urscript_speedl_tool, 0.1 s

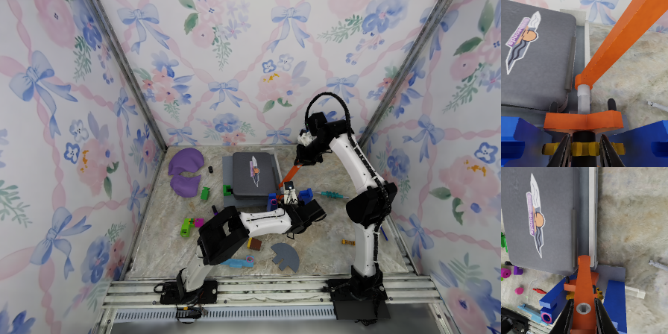R 199 670 550, -34 92 18, 94 33 10, 20. L 154 775 438, -3 54 84, 99 -10 10, 28. Camera 900, 0 78 62, 100 0 0

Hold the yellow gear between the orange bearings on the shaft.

speedl(in_tool([-0.014, -0.001, -0.003, 0.00, 0.00, 0.00]), a=5) # right
rq_move(238) # right
speedl(in_tool([0.000, 0.000, 0.000, 0.00, 0.00, 0.00]), a=5) # left
rq_move(178) # left
